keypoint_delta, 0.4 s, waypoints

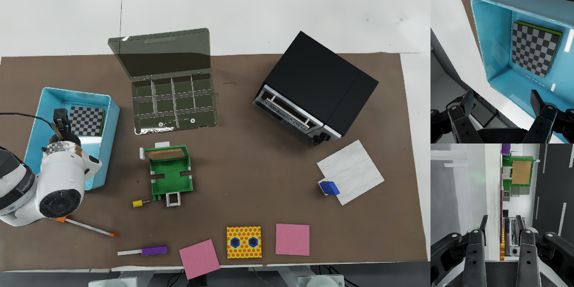R -43 881 -393, -16 -1 99, -1 -100 -1, 38. L -446 709 164, -42 65 63, -10 66 -75, 80. Camera 877, 1 99 14, 100 -1 0

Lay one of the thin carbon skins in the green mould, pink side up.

R523498507465505492465496492 L500500500500497503500503497
